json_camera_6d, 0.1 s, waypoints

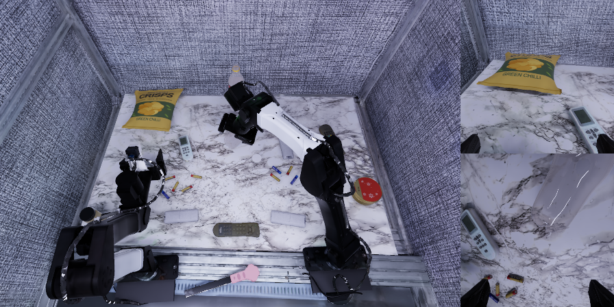R 10 -65 903, -30 29 91, 90 40 17, 85. L -293 6 861, -6 -75 66, 100 -7 1, 93. Camera 882, -3 -51 -86
{"right": {"position": [0.010, -0.065, 0.903], "rotation": [0.313, -0.870, 0.380, 0.903, 0.397, 0.166], "gripper": 0.085}, "left": {"position": [-0.293, 0.006, 0.861], "rotation": [-0.038, -0.657, -0.753, 0.997, -0.074, 0.014], "gripper": 0.093}}

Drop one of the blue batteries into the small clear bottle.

{"right": {"position": [0.037, -0.105, 0.926], "rotation": [0.562, -0.730, 0.388, 0.755, 0.645, 0.120], "gripper": 0.086}, "left": {"position": [-0.293, 0.006, 0.861], "rotation": [-0.038, -0.657, -0.753, 0.997, -0.074, 0.014], "gripper": 0.093}}
